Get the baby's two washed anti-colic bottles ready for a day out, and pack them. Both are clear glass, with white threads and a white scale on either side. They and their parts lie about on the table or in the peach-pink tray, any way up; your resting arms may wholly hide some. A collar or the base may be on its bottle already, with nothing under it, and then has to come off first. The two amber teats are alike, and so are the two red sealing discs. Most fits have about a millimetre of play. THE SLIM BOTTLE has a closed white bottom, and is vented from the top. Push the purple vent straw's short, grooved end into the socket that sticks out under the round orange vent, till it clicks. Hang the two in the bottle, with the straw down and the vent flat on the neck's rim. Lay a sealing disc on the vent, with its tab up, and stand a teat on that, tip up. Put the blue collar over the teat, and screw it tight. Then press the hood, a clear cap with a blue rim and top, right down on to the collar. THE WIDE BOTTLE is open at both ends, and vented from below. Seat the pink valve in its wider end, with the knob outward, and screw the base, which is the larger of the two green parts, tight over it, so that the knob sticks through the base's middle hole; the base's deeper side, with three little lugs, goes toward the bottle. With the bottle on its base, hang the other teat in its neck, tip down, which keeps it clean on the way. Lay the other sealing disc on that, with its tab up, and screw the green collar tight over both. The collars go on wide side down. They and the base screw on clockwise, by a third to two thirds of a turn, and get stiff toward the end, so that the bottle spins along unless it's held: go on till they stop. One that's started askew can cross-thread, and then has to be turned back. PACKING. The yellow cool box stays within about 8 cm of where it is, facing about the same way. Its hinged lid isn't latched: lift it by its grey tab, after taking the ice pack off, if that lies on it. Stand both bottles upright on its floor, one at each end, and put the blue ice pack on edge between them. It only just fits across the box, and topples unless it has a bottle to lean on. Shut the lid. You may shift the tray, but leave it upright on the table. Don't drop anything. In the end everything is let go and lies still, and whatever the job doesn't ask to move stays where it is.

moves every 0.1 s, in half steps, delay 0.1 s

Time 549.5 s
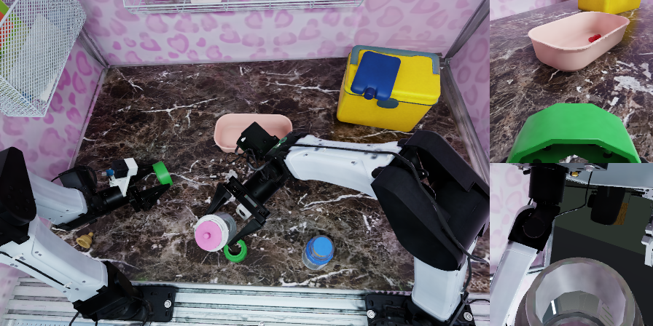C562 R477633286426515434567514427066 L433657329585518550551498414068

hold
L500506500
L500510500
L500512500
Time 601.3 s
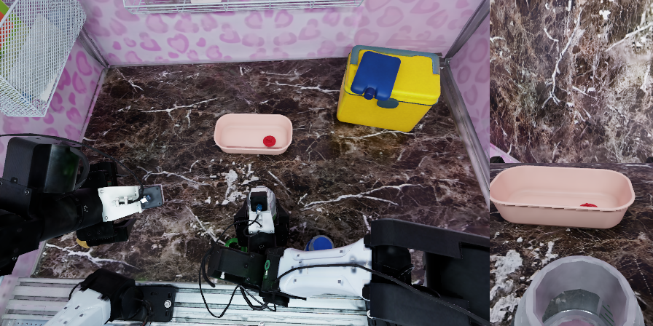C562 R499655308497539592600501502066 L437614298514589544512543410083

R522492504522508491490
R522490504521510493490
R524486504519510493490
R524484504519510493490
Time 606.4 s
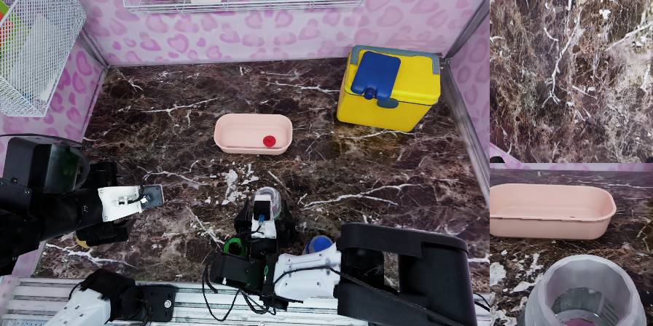C562 R501656307503527596600500497081 L437614298514589544512543410083

R514488452
R528492462503506492500
R528490464504506490500
R525488468506504491500
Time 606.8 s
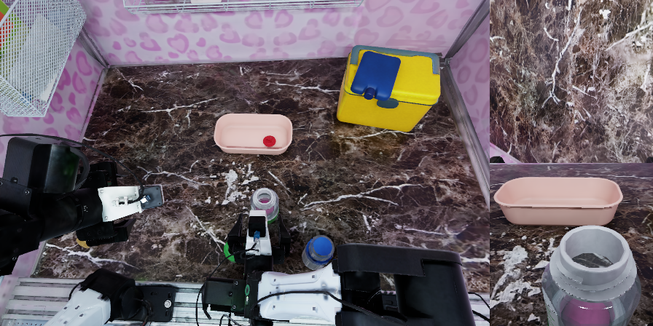C562 R498654299501529596600503498081 L437614298514589544512543410083

R525486474506504491500
R525488484508504491500
R522488487508504491500
R518488487506502491500
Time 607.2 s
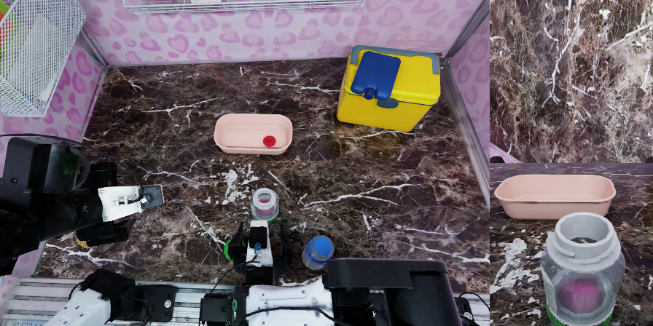C562 R499654294502529596600502497081 L437614298514589544512543410083

R514486486506502491500
R515486484506500491500
R514488488506500491500
R517490493506500491500
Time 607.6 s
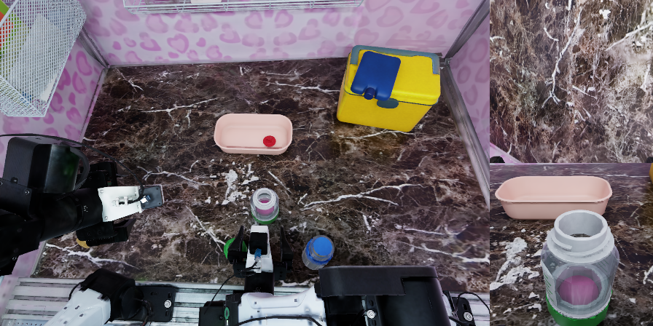C562 R499653291503528596600503496081 L437614298514589544512543410083

R514492498504500490500
R514492502504500490500
R512494502504500490500
R510494502504500490500
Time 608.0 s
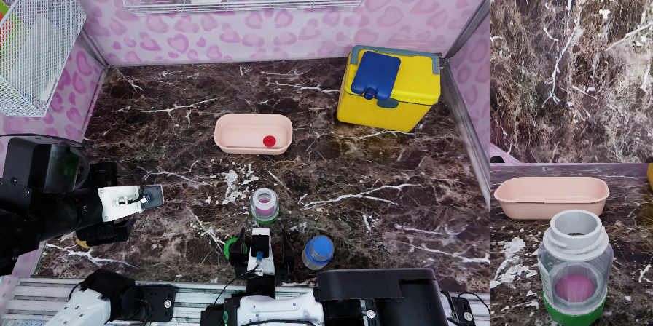C562 R500652291503528596600503496081 L437614298514589544512543410083

R510494502504500490500
R508494501503500492500
R506494501503500494500
R502496502
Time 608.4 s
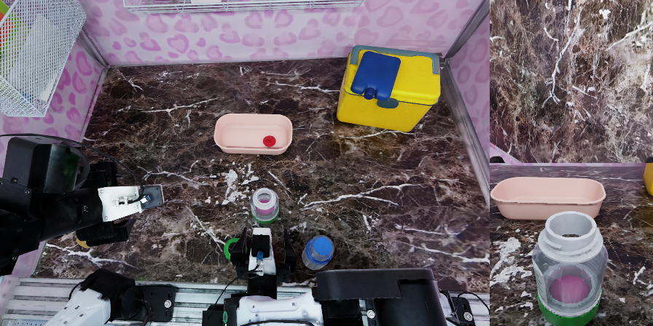C562 R501652291505528596600500495081 L437614298514589544512543410083

hold
hold
hold
hold
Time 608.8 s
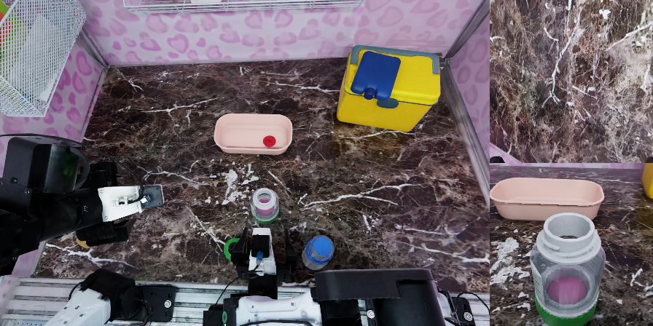C562 R501652291505527596600499495081 L437614298514589544512543410083

hold
hold
hold
hold
L495504503497488495466
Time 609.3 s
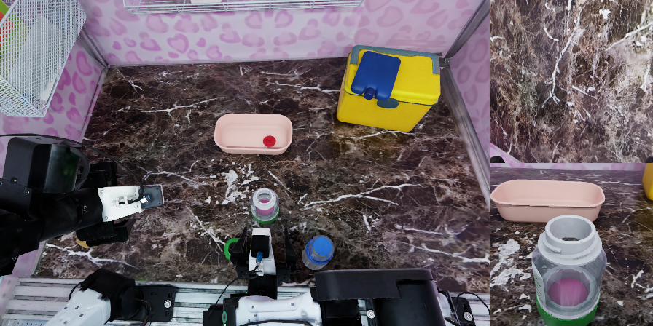C562 R501652291505526596600499496081 L437614298514589544512543410083

L489508506493476491466
L484512510490464486483
L482516511489456482500
L484518514487452480500
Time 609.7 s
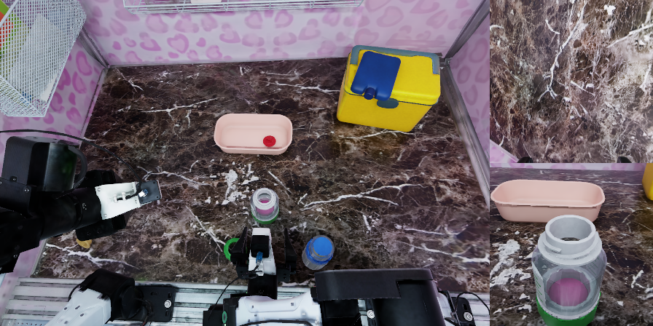C562 R501652291505526596600499496081 L435615299512589544522541411050

L486516514487448478500
L488514514490448476500
L488514514490446474500
L485514516492446474500
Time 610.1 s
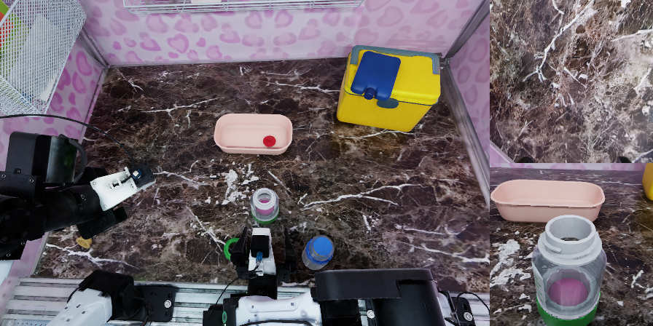C562 R501652291505526596600499496081 L432618300508591540546532417050

L485514518492444474500
L485514518494446475500
L485514516494446475500
L485512516496446475500
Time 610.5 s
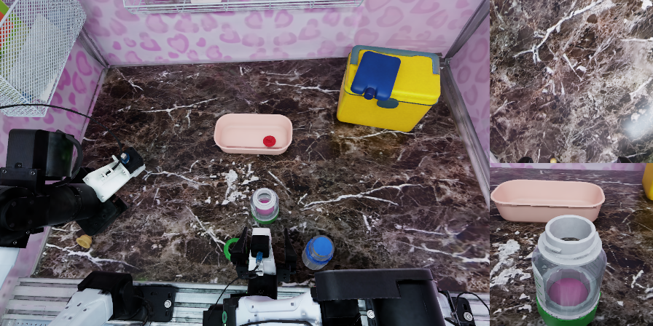C562 R501652291505526596600499496081 L428620301506593537569523431050

L485512516496446475500
L485512516496446475500
L483514516496444475500
L483514516496444477500
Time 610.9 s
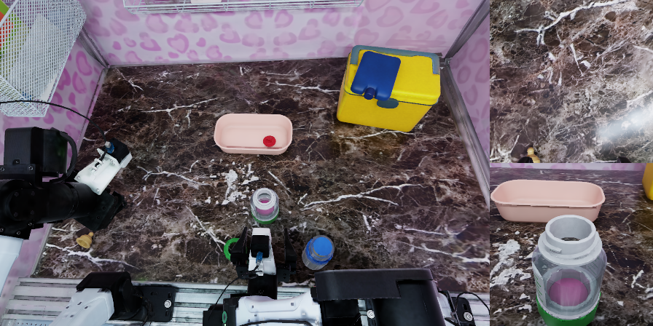C562 R501652291505526596600499496081 L424622302505594535586514451050

L482514513498444477500
L482512513498444477500
L480512513498444477500
L480514513498444477500
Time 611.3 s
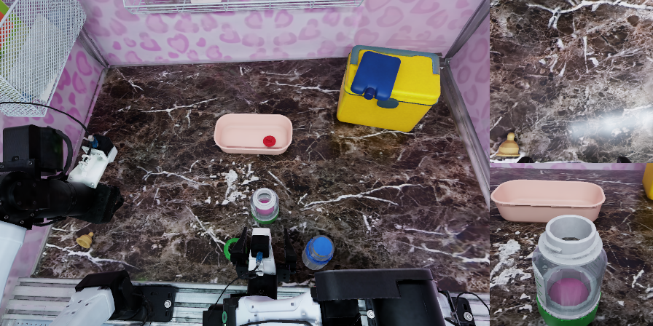C562 R501652291505526596600499496081 L420625303504595532597504476050

L480514511498444477500
L480514509498444477500
L480514509499444480500
L480514509499446480500
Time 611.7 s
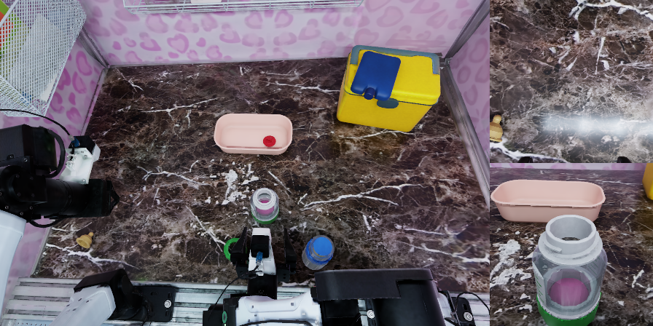C562 R501652291505526596600499496081 L416628303503595530600495503050

L481514507499444480500
L479514507499444480500
L479514507499444480500
L479514505499446482500
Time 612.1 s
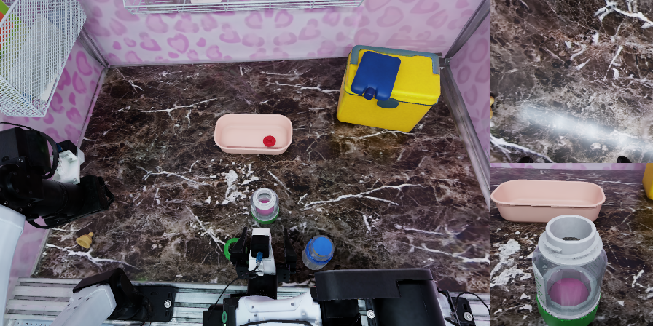C562 R501652291505526596600499496081 L413630303503596529595488530050

L481512505499452484500
L485510506498458486500
L485510506500462486500
L485510504500462486500
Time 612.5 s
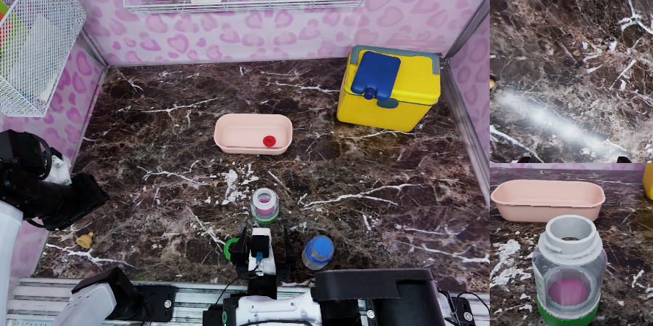C562 R501652291505526596600499496081 L410632302503596528585483550050

L486512502500462486500
L491508505500472490500
L495506505501482492500
L497502506501490496500
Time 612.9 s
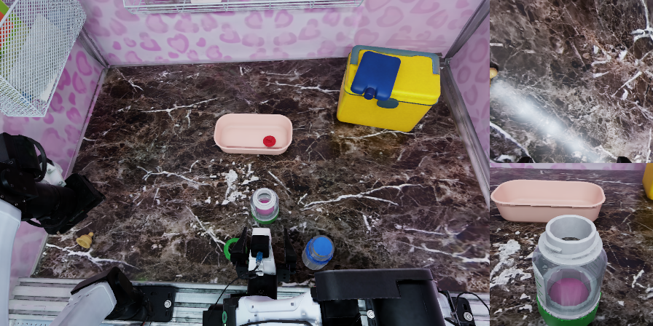C562 R501652291505526596600499496081 L408633302503596528575480563050

L497502506501492496500
L499502506501494496500
L499502506501494496500
L499500506
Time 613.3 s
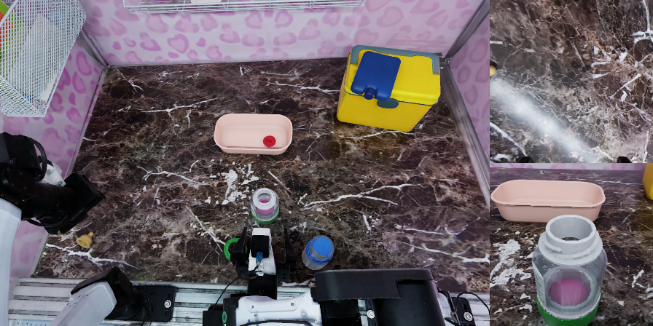C562 R501652291505526596600499496081 L408633302503596528573479565050

L497500504
hold
L492504499501484496500
L485508495499470492500
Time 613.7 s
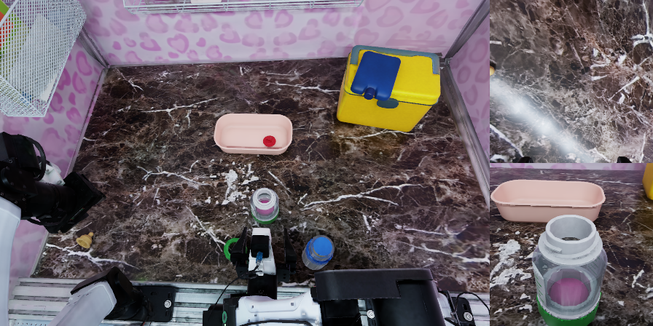C562 R501652291505526596600499496081 L407633302504596528571478567050

L481514493496458489500
L479516491494452487500
L482518489494450485500
L480516489496448485500
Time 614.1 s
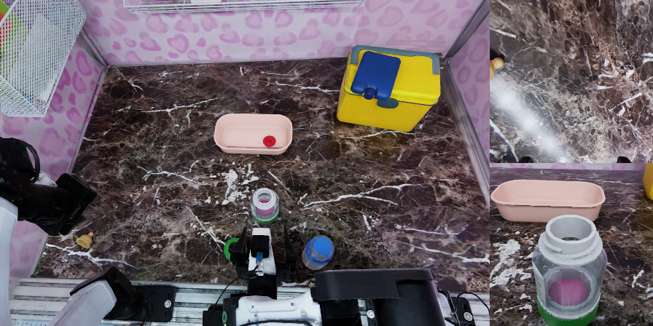C562 R501652291505526596600499496081 L404635301503596527555476580050

L482518487496448485500
L482516487496448485500
L482518487497448483500
L482516487497448483500
